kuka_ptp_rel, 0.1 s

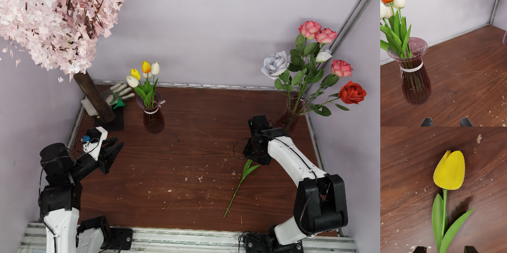R joints 14 92 64 -50 8 38, 316 -254 94, 20 -9 -98, -43 -90 0, 29. L joints 17 38 40 -26 50 19, 250 245 291, 78 -57 -26, -59 -81 0, 25. Camera -91 4 959, 53 1 -85, 4 -100 1

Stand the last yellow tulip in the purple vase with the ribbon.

R: PTP_REL {A1 -1.05, A2 3.24, A3 0.86, A4 0.10, A5 -1.42, A6 -0.95}
R: GRIP(29.5)
L: GRIP(26.0)
